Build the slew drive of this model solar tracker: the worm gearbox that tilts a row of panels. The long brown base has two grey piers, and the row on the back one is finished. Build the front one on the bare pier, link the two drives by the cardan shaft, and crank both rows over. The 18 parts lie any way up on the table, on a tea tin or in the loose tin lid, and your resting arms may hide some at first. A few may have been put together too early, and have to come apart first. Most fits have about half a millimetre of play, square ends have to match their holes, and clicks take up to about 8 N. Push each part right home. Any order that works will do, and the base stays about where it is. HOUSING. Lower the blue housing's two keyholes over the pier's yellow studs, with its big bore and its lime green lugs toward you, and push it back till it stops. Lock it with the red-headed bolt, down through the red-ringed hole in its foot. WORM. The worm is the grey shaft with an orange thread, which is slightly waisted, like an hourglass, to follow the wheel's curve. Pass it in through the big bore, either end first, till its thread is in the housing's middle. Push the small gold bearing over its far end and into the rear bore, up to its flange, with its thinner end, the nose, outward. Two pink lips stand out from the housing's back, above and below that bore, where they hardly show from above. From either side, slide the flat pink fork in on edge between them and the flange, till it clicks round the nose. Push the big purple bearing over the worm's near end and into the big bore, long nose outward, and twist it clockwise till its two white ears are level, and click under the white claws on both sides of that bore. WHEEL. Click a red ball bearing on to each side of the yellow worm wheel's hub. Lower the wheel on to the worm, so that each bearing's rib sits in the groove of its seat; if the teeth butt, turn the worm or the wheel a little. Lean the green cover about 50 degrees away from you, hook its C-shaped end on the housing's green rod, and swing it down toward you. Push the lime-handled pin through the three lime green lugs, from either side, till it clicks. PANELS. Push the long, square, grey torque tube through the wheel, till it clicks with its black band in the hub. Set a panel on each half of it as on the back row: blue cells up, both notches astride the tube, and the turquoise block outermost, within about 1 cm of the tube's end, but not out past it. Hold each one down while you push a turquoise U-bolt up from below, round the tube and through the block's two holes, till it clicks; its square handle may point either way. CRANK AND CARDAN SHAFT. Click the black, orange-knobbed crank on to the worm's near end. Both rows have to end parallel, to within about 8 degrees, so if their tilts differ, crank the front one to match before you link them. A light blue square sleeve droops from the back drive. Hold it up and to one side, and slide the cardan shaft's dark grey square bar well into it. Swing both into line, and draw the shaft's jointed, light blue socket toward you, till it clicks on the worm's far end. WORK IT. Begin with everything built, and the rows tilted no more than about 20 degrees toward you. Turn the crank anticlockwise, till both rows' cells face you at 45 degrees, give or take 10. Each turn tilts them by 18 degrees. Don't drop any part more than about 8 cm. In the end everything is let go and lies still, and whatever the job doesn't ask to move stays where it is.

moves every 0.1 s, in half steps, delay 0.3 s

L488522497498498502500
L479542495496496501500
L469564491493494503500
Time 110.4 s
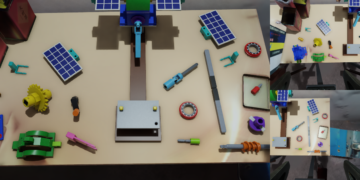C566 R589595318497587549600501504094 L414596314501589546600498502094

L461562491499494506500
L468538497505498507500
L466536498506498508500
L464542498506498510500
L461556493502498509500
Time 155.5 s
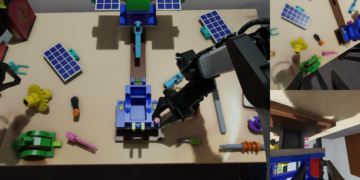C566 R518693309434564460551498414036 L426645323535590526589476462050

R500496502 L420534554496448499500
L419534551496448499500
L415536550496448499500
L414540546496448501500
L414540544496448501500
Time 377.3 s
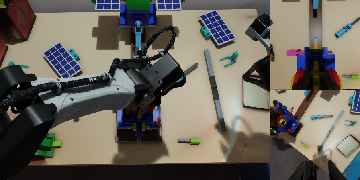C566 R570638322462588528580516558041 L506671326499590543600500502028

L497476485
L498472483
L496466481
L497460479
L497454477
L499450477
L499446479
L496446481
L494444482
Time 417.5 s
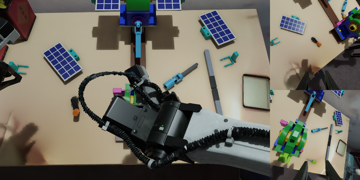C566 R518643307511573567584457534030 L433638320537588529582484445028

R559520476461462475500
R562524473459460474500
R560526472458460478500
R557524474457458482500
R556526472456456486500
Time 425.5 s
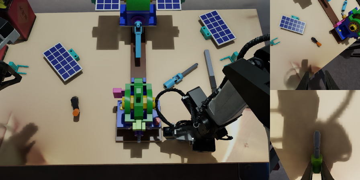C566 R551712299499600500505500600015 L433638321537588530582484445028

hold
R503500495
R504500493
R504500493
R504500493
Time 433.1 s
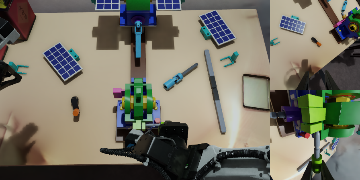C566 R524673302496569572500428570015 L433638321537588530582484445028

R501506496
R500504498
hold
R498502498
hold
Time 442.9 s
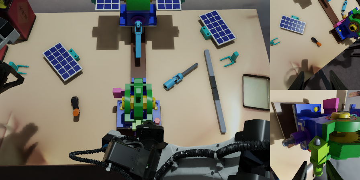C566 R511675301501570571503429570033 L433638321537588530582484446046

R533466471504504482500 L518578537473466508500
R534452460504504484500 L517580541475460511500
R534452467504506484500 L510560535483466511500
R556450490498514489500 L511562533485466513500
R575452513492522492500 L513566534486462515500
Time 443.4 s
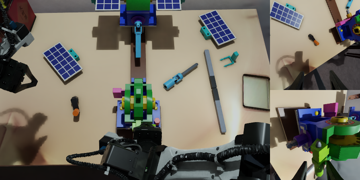C566 R509674298498571571503429571033 L438648323534592519588477458046

R577456515490520491500 L514562530487468513500
R587460524487524495500 L516570528486466515500
R595468526482524498500 L516574528488462518500
R596474522482522496500 L517568526490466516500
R602478519480522498500 L517574524494464519500
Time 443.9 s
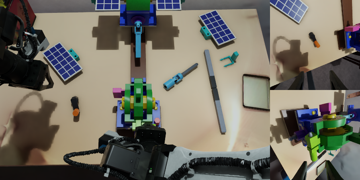C566 R510666297497574567510433574033 L442661326525596512595478478046

R606486512476520499500 L515576524496462520500
R605490507476518497500 L516576522496464520500
R605490507476518499500 L515584516496464520500
R600494502473516500500 L513586513497464522500
R598498500474514498500 L511580513499466520500
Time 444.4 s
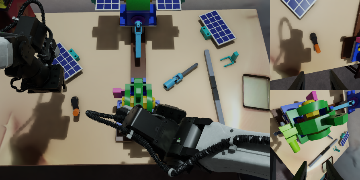C566 R520659304496580559530444577033 L448675328516599506599484498046

R602498501469516503500 L510584509501468521500
R607496500464518506500 L508588510504470519500
R589502489469514501500 L500566510505478515500
R583494488468512507500 L494542509503486513500
R578484491466512513500 L489518512504490509500
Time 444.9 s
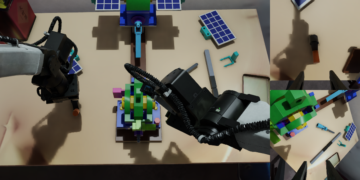C566 R532654312492586551547458578033 L453690327506600503599494516046

R590468502467520521500 L490512510504494509500
R591460504468522525500 L490512506502496509500
R559474483471510518500 L491512504502498509500
R555476475473508520500 L491510502501500506500
R558478472470508524500 L496508501
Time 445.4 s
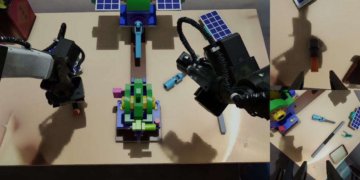C566 R547651319487591539564477573033 L453696328502600505597497523046

R553480473473510520500
R551478475475510519500
R538488468475506519500
R539492466473506519500
R536496467476506515500
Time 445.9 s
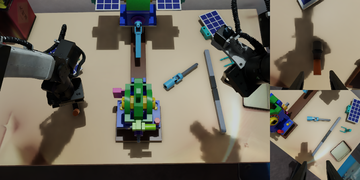C566 R559644324476590536575494566033 L452697328499600505597500524046

R524496465477504513500
R519498463479502512500
R519500463479504512500
R519502463479504510500
R517502463479504510500
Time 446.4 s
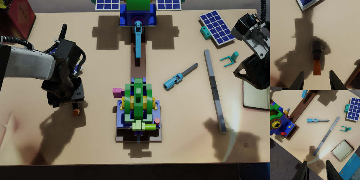C566 R565640326468588535578504562033 L452697328499600505597500524046

R516500465480502508500
R514500464480502508500
R510504463480502506500
R505508460481500504500
R503510460481500504500
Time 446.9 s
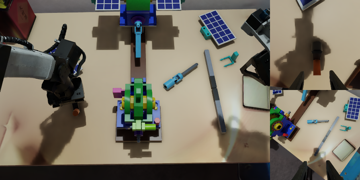C566 R568638327464586535580509560033 L452697328499600505597500524046

R503510462481500502500
R504510462481500502500
R504510462481500502500
R504510466483500502500
R501508469485500501500
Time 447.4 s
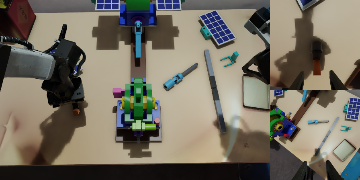C566 R569637327462586534580511559033 L452697328499600505597500524046

R497506477489500502500
R497504485494500501500
R500502492
R499500496
hold
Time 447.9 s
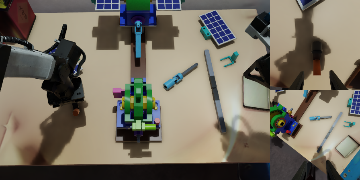C566 R570638323462588529580515559033 L452697328499600505597500524046

hold
hold
L500516502
L502532502498498500500
L502544502
L501544504
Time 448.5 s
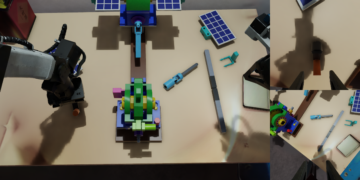C566 R570638323462588528580516558033 L452697328499600505597500524046

L502530509
L501522513
L503518513
L502518511
L500520508
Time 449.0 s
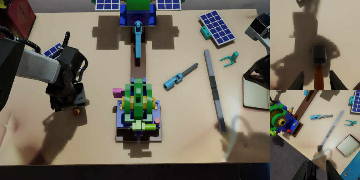C566 R570638323462588528580516558033 L452705327498600503597501524046

L499512506
L499512506
L500512508
L499516506
R500504498 L499512504
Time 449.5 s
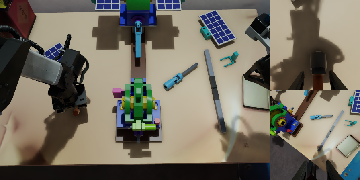C566 R570638323462588529580516558033 L452709328499600504597500524046

R500504498 L497506503
L499500504
hold
hold
hold
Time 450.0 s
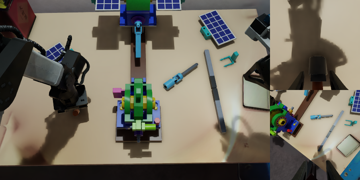C566 R569638322462588528580516558033 L452711329499600504597500524046

hold
L498500502502498500460
L498500502502498500460
L498500500500498500477
L498500498500500500484
L498500498500500500484
L498500498500500500484
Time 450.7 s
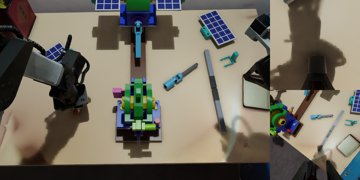C566 R569638322462588528580516558033 L452711329499600505597500524018

hold
L499500496
L499500496
L499500496
L497500495
L497500495
L497500495
L499500496
L499500496
L499500496
L499500496
L499500496
L499500496
L498492498
L498482498
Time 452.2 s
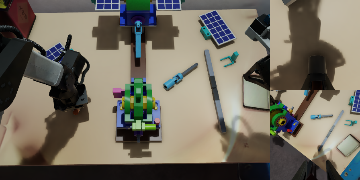C566 R569638322462588528580516558033 L453711330499600506597499524018

L498468498
L500452500
L504428509
L506408518
L508390527
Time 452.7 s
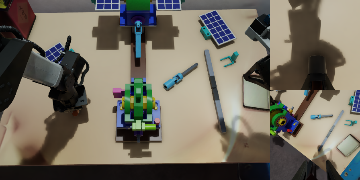C566 R569638322462588528580516558033 L452710328499600505597500524018

L511380531
L514362536
L514348538
L509336525
L503334513
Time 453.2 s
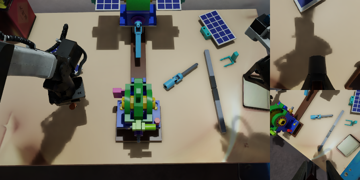C566 R569638322462588528580516558033 L453696330499600505597500524018

L506336491497500505490
L510338476496500509490
L525348452500500518490
L541356436504502528490
L547384429511502533490
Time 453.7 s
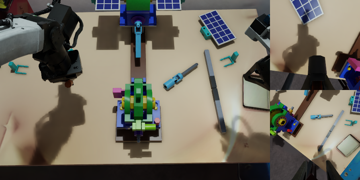C566 R569638322462588528580516558033 L455669336500600507597498524018

L544406434518500537490
L530426449521496535490
L530434460529494533490
L535436465538496531490
L528440476538496523490
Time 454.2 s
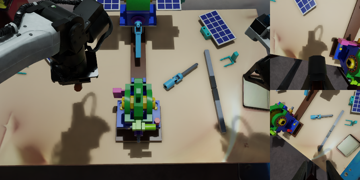C566 R569638322462588528580516558033 L467652323486599510598512517018

L533442473543498520490
L533446471547498519490
L519454480542498516490
L526460469544502514490
L528460467549502511490
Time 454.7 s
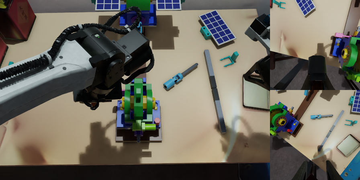C566 R569638322462588528580516558033 L478648314473593526596523517018

L520458482543500508490
L534458477547504500490
L538460476552506497490
L528464484546504498490
L545466475547508492490
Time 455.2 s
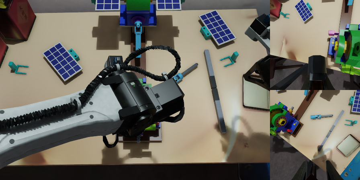C566 R569638322462588528580516558033 L487647304469583546595527516018

L551468475550508487490
L538474484543506489490
L545482475544510487490
L549492472546512486490
L542496477541510489490
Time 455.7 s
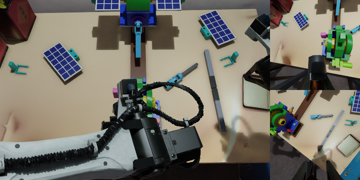C566 R569638322462588528580516558033 L494645296475573564597522514018

L548510470540512487490
L550518470539512482490
L548522470539512482490
L547536472535512483490
L544546477531508482490
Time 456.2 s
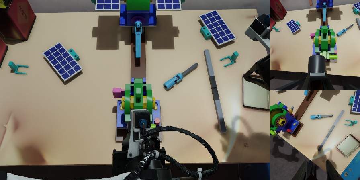C566 R569638322462588528580516558033 L502648287486561578599512508018

L539554482529508482490
L531562491524506485490
L523566497521504488490
L520568502517502489490
L513570507516502491490
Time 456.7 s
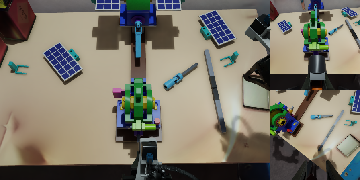C566 R569638322462588528580516558033 L508661280496552585600505502018

L508572508514502491490
L506570510514504493490
L505564513514504493490
L502554517514502493490
L504542519513502495490
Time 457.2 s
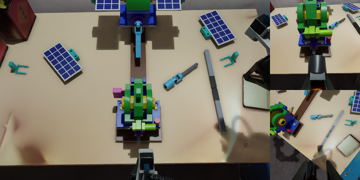C566 R569638322462588528580516558033 L508678280497550587600503502018

L504530517513504497490
L504514517513502499490
L503506523512502501490
L502504527514502501490
L498504528514502503490
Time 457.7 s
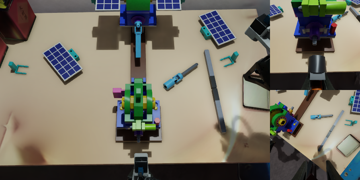C566 R569638322462588528580516558033 L506691280500550587600499501018

L496506528513502505490
L498504526513502505490
L498502526513500505490
L498502526513500505490
L497500522513500505490
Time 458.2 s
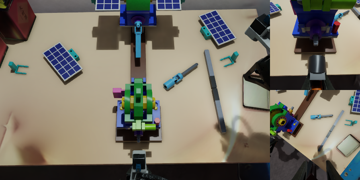C566 R569638322462588528580516558033 L506694283501550587600497501018

L498496518513502505490
L499492514513502505490
L499490514513500505490
L499490514513500505490
L499490514513500505490
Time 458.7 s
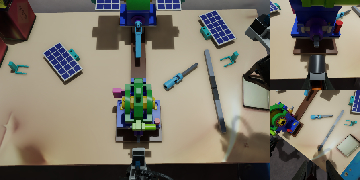C566 R569638322462588528580516558034 L506695284501550587600497501018

L499490512511500505490
L502492509508500502490
L505492505
L506496501
L506498499
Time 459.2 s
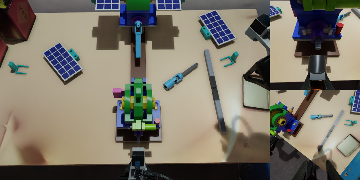C566 R569638322462588528580516558034 L505695286500547589600500500018

L506500499
L506500499
L504502499
hold
hold
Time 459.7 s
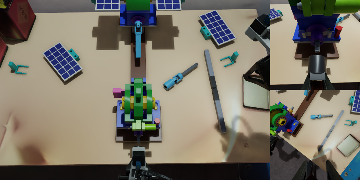C566 R569638322462588528580516558034 L505694286500545589600500500018

hold
L500502502
L501502504
L501502506500500498490
L499502506
L498502508
L496502509
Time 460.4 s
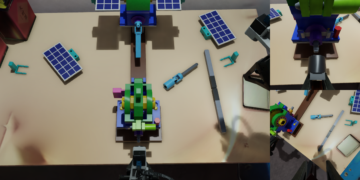C566 R569638322462588528580516558034 L506694287500545589600499500018

L493502511
L490502508
L489502504
L487502501
L487502501
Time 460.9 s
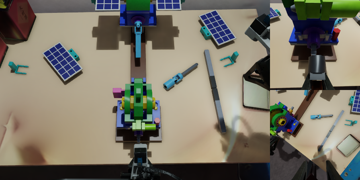C566 R569638322462588528580516558034 L507694288501545590600497501018

L485504501
L485504503
L487502501
L493500503
hold
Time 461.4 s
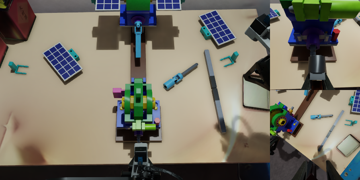C566 R569638322462588528580516558034 L507694289501544590600497500018

hold
L498498502
L498498502
L500498502
L501498504
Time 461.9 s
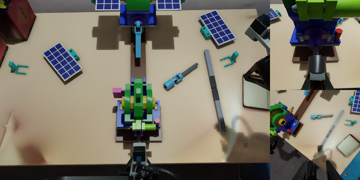C566 R569638322462588528580516558034 L506694289501544590600498500018

L501498504
L501498504
L503498505
L502498509
L504498511
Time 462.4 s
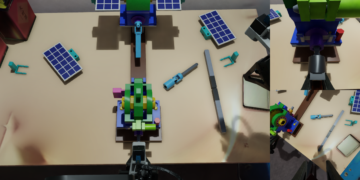C566 R569638322462588528580516558034 L505695290500544590600499500018

L503498513
L506496512
L504496509
L503494507
L501494504
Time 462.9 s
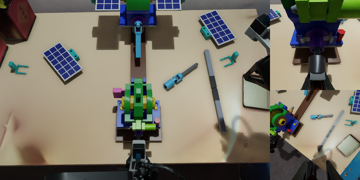C566 R569638322462588528580516558034 L505695291500545589600500500018

L501494504
L502494502
L502494502
L502494502
L502494502
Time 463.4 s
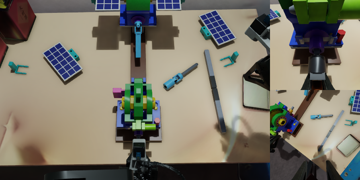C566 R569638322462588528580516558034 L505695292501545589600500500018

L502494502
L502494502
L502494500
L502494500
L502496500
L502496500
L501494506
L501494513
L499490520505498497490
L499488524507496497490
L496484526507494497490
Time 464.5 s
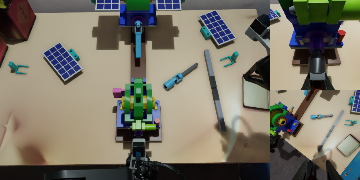C566 R569638322462588528580516558034 L505695292501545589600499500018

L494482527509492498490
L492482525509492498490
L492482525509492498490
L492482525509492498490
L491482523509492498490
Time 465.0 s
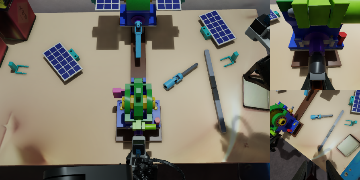C566 R569638322462588528580516558034 L505695293501545589600499500018

L494486517506494499490
L495488513504496499490
L498492508
L499494504502500498490
L500496498
L500496498500500500490
L502496498
L502496498
L502496500
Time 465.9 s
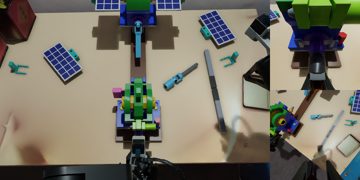C566 R569638322462588528580516558034 L505695294501545589600498500018

L502496500
L502496498
L502496498
L502496500
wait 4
L498498510504498499490
L496498518506496499490
